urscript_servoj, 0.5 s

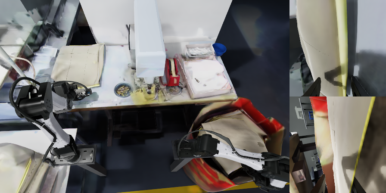R joints -112 180 111 -56 -59 -37, 9 -682 -210, 91 -6 -41, -41 5 -91, 35. L joints 11 106 30 43 9 95, 413 360 29, 85 0 -53, -53 -1 -85, 45. Camera -193 -36 878, 52 -3 -85, -5 -100 0
servoj([-1.9482, 3.1367, 1.9450, -0.9830, -1.0355, -0.6427]) # right
rq_move(156) # right
servoj([0.1838, 1.8448, 0.5262, 0.7444, 0.1628, 1.6620]) # left
rq_move(130) # left

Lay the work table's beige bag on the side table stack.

servoj([-1.9482, 3.1367, 1.9450, -0.9821, -1.0501, -0.6326]) # right
servoj([0.1710, 1.8585, 0.5495, 0.7121, 0.1506, 1.6645]) # left
rq_move(128) # left
